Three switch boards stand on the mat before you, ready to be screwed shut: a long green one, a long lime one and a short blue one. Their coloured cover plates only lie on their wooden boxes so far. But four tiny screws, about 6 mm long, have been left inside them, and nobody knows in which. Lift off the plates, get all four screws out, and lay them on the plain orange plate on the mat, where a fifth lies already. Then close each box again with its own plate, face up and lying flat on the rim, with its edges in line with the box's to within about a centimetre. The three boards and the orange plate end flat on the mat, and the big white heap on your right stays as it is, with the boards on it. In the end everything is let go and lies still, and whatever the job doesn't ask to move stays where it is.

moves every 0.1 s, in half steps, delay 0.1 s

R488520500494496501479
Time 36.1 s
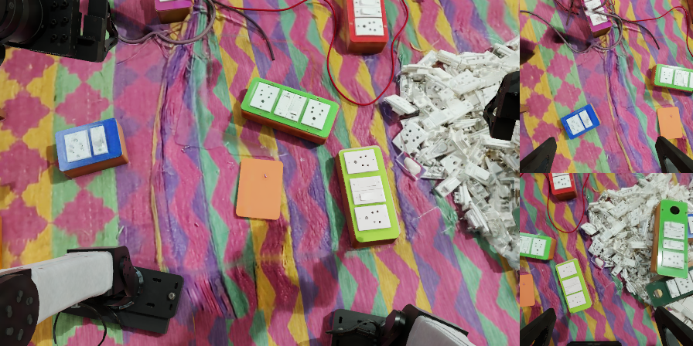C571 R579596304509590543598499483095 L447595326507584554599503483095

R475540498488492502479
R451584496476486504489
R432612492470480503500
R422632490466478501500
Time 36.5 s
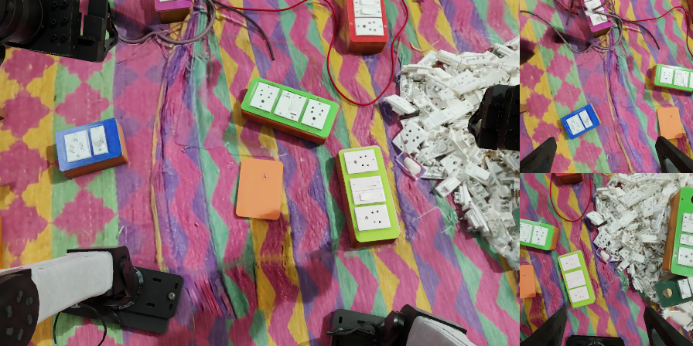C571 R573605304503594534599501490074 L447595326507584554599503483095

R422632490465480497500
R424630494467480495500
R425636498465482493500
R437632500467486493500
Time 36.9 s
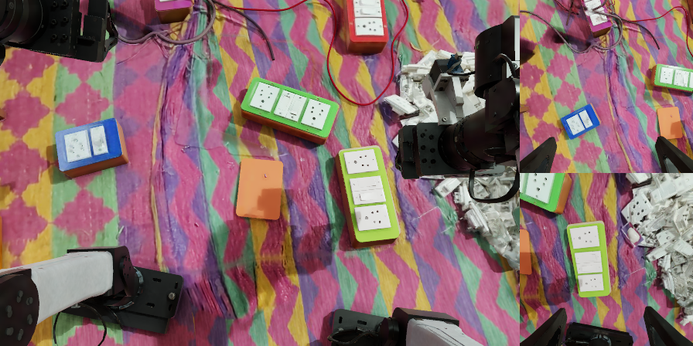C571 R558628302497599513600502507074 L447595326507584554599503483095

R447624500470488492500
R474592502485496492500
R490568504495502493500
R504536501499504494500
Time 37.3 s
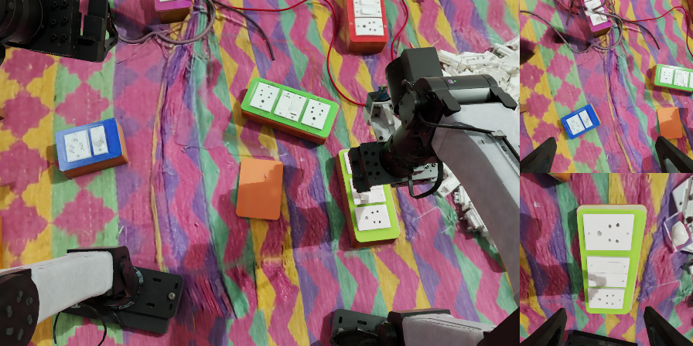C571 R548648302498600497599502516074 L447595326507584554599503483095

R506516501499504494500
R506508499497504494500
R505508491495502495500
R504506489495502495500
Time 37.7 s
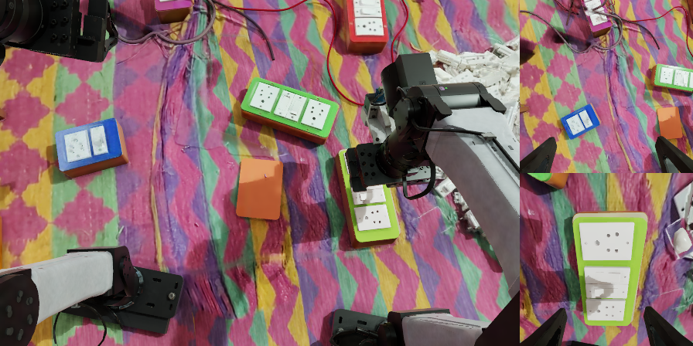C571 R548650304499600500599501515074 L447595326507584554599503483095

R506506487493502495500
R504506487493502495500
R504504487493502497500
R502504488
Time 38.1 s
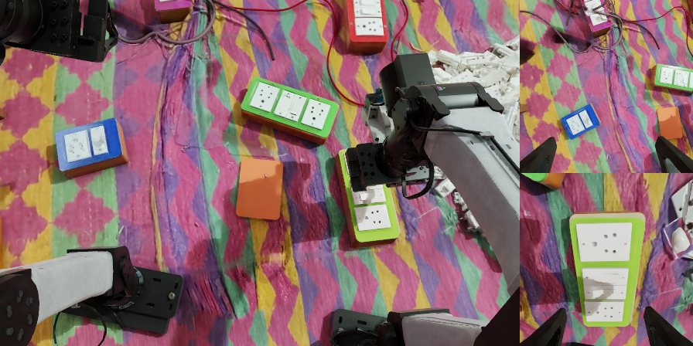C571 R549651304500600500599500514074 L447595326507584554599503483095

R502502490
R500500490
R501500492
R501500494
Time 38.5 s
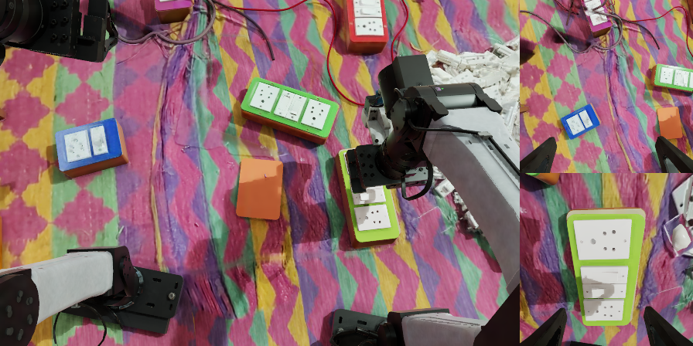C571 R549651303501600498599499514074 L447595326507584554599503483095

hold
hold
hold
hold
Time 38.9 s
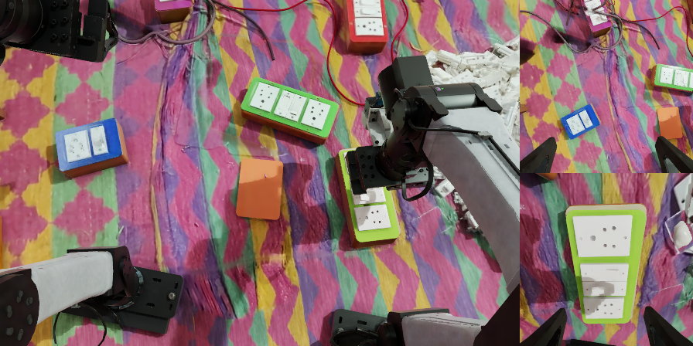C571 R549651302501600497599499514074 L447595326507584554599503483095

R498514502
R498530502
R497544507
R497548517506498501500
R496540525510498502500
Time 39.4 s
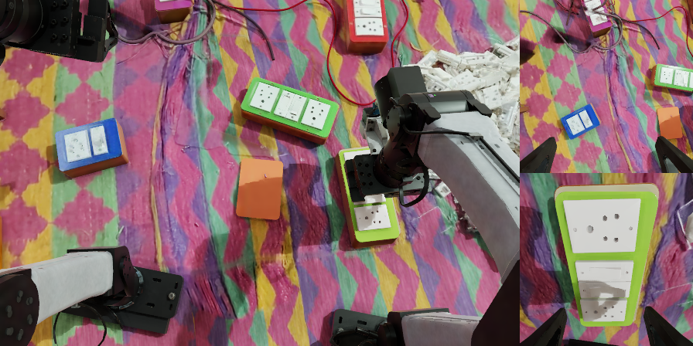C571 R549656299501600492599500514074 L447595326507584554599503483095

R496532529512498502500
R496522529512498502500
R496516527512498502500
R496512525512498502500
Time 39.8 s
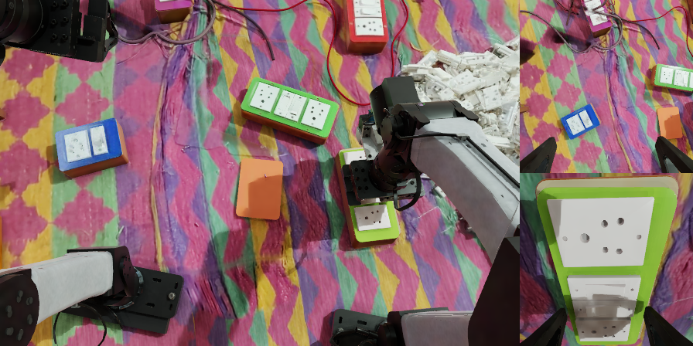C571 R549662300501600493599500514074 L447595326507584554599503483095

R495512523510498500500
R495508521508498501500
R497506521508498501500
R497506521508498501500
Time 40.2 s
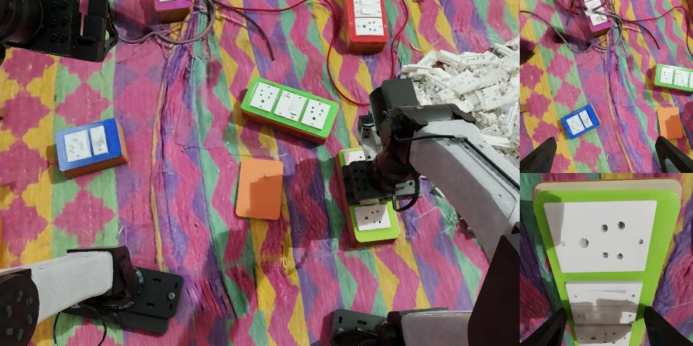C571 R549663300501600494599500514074 L447595326507584554599503483095

R495506521508498501500
R495506521508498501500
R497506521508498501500
R497504519508498501500
R497504519508498501500
R497504517506498501500
R497504517506498501500
R497504517506498501500
R497504517506498501500
R497504517506498501500
R497504517506498501500
R497504517508498501500
R497504517506498501500
R497504517506498501494
R497504517506498501494
R499504516506500501488
R500504516506500501488
R500486514506500501488
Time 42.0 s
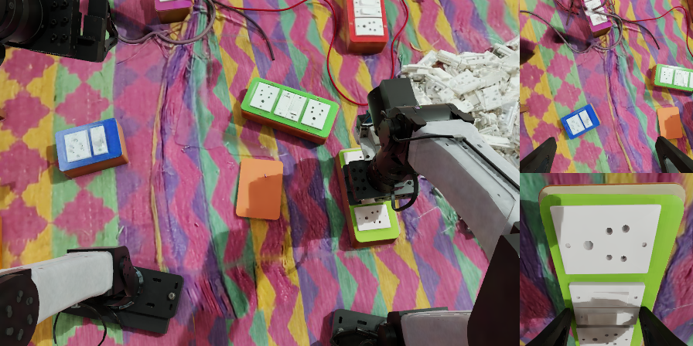C571 R548663300501600494599500515066 L447595326507584554599503483095

R502466510504500499488
R502438510504500499488
R502412510504500499494
R477400483504500499494
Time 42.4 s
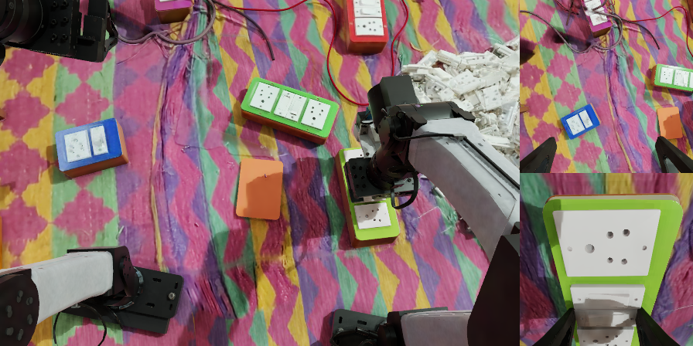C571 R548661302501600496599500515058 L447595326507584554599503483095

R454402449502500500494
R424424401498502500504
R410446376496506501500
R405470359492512499500
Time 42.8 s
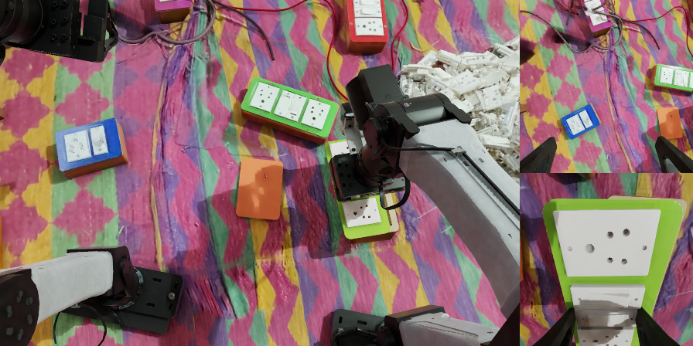C571 R538651299500600502598499521058 L447595326507584554599503483095

R408484352488516498500
R411486360490522498500
R415484368493524497500
R420488375496526499500
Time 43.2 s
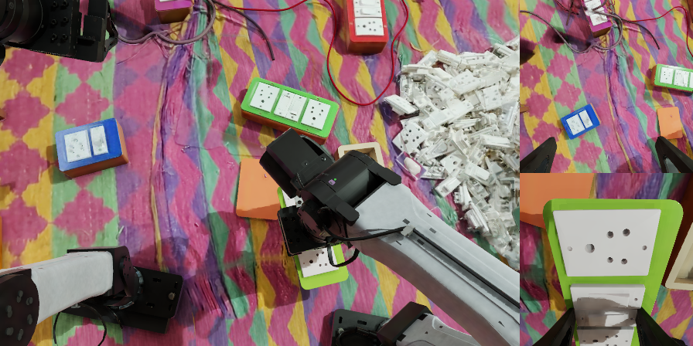C571 R518651278500600499597500526058 L447595326507584554599503483095

R427494382496528499500
R455522418495530497500
R476550451497528496500
R497564480498526498500
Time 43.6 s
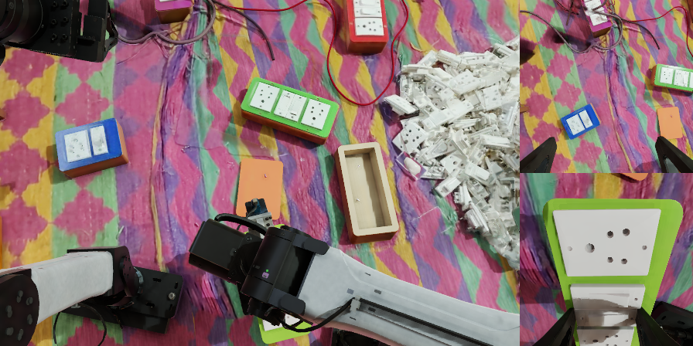C571 R504654261502600498597499524058 L447595326507584554599503483095

R503562491498518500500
R498540498501512504500
R492522501501508506500
R494510501501506506500
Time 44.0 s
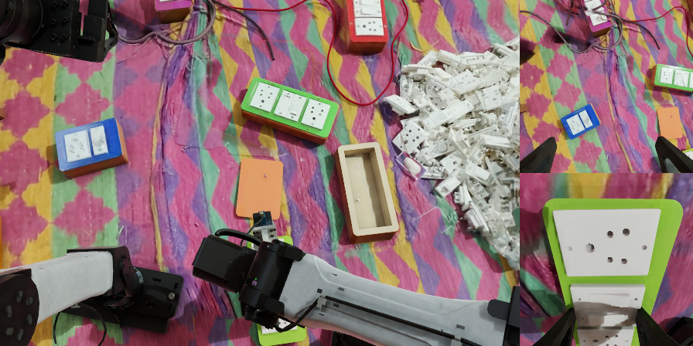C571 R505665259504600497599497516058 L447595326507584554599503483095

R500508498
R506504497
R509502495
R509500495
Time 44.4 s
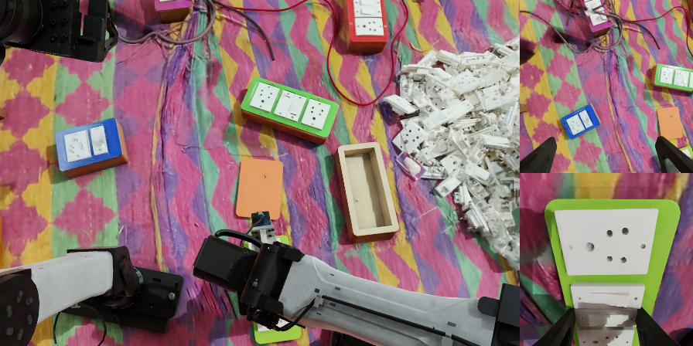C571 R504667260501600499599499516058 L447595326507584554599503483095

R509498495
R509498495
R509498495
R509498495
R509498495
R507498495
R507498495
R507498495
R505498495
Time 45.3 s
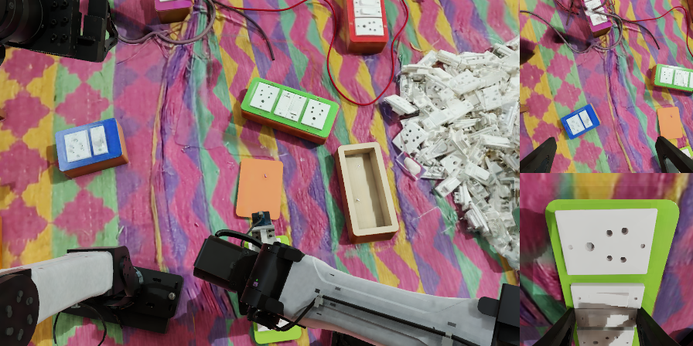C571 R504667260501600499599499515058 L447595326507584554599503483095

R505498495
R505498495
R506498497
R504498497
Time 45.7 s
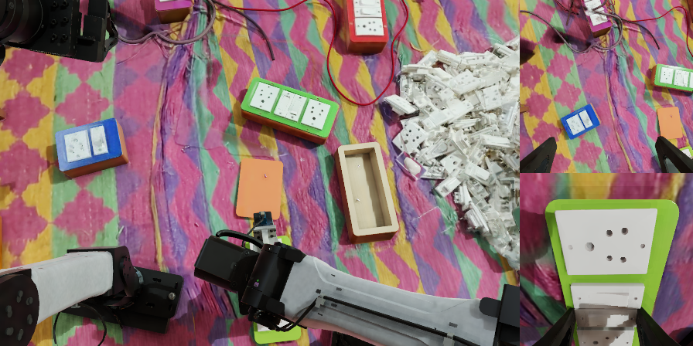C571 R504667260501600499599499513058 L447595326507584554599503483095

R504498497
R504498497
R504498497
R504498497
R504498499
R504498499
R504498497
R504498497
R504496497500498498517
R502494500500498498517
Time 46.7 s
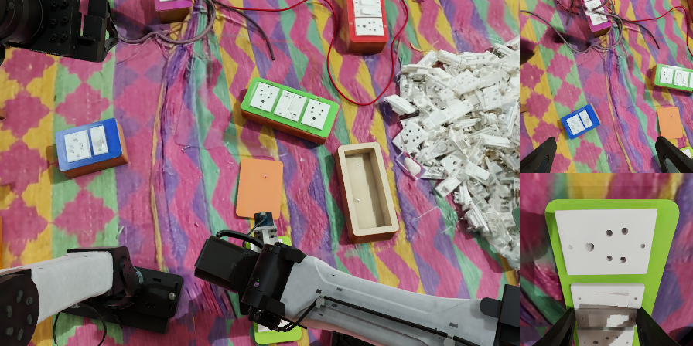C571 R505667260502600498599499513060 L447595326507584554599503483095

R498492502500498500511
R491492505
R489474506
R487456506
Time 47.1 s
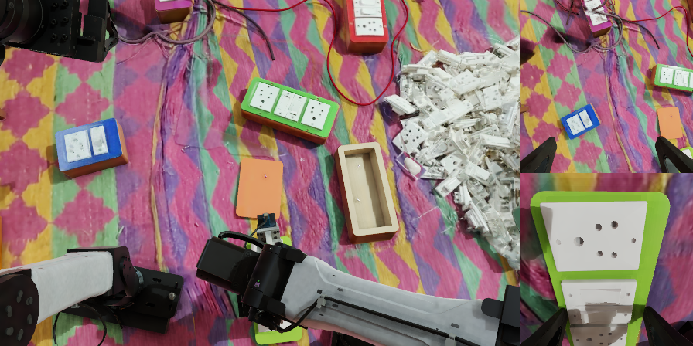C571 R507667259504600497599496514074 L447595326507584554599503483095

R485422508503498506500
R480392513505498509500
R511404545505498509500
R551428571503498508500
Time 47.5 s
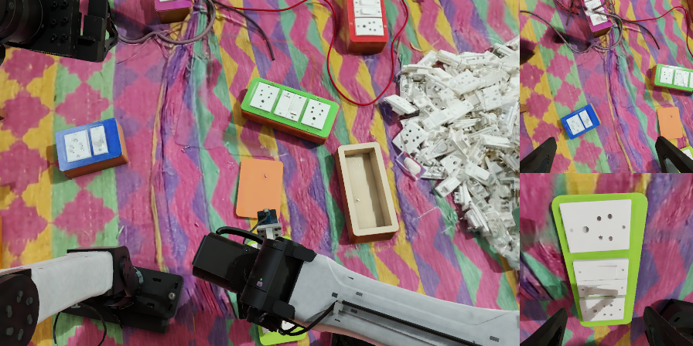C571 R507657259504600496599497514074 L447595326507584554599503483095

R590466595
R597482604502492502500
R595494607505484503500
R596500609505480503500
